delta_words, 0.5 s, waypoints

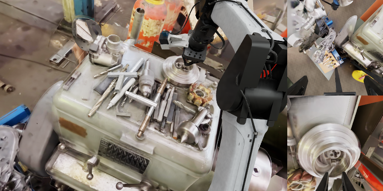R 237 462 502, 6 98 20, 21 -21 95, 24. L -328 254 110, -11 89 45, 96 -2 29, 94. Camera 558, 14 80 58, 98 -18 0

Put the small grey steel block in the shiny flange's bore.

R left 141 up 26 near 154 tipnear 5 ccw 8 tipleft 8 open 5 L right 0 open 1
